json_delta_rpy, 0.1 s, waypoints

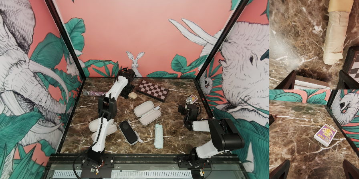R 373 -352 73, 83 -35 -43, -28 -93 22, 93. L 463 125 100, 11 -4 -99, 88 -46 12, 77. Camera -129 87 894, 63 -2 -78, 0 -100 2

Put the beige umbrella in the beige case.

{"right": {"position": {"x": 0.1, "y": 0.0, "z": 0.2}}, "left": {"position": {"x": 2.2, "y": 1.5, "z": -7.2}, "rotation": {"roll": -0.1, "pitch": 0.4, "yaw": -0.2}, "grip": 0.84}}
